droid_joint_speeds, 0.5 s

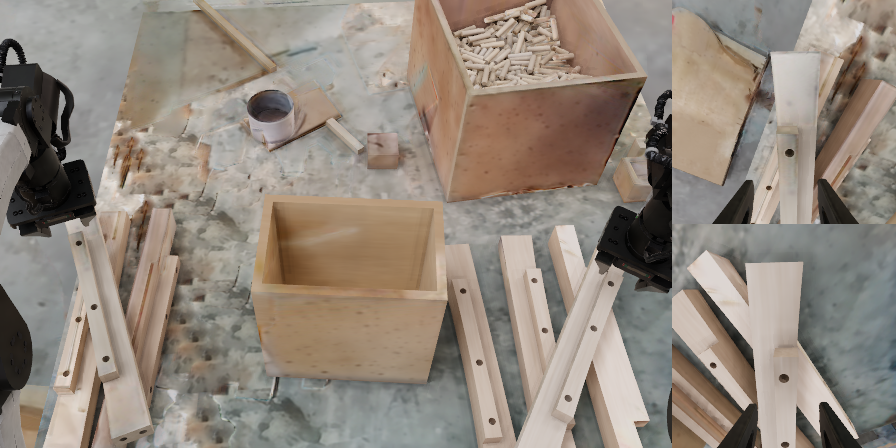R joints -5 123 115 -75 -1 20, 442 -337 129, 13 1 -99, -42 -91 -6, 44. L joints 11 123 120 -76 -4 -16, 446 400 149, 16 11 -98, 46 -89 -2, 45. Camera -71 -8 882, 60 5 -80, 9 -100 0

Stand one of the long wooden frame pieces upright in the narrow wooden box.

[0.00, -0.02, -0.19, 0.18, 0.01, 0.00, 0.53, 0.00, 0.00, 0.00, 0.00, 0.00, 0.00, 0.53]
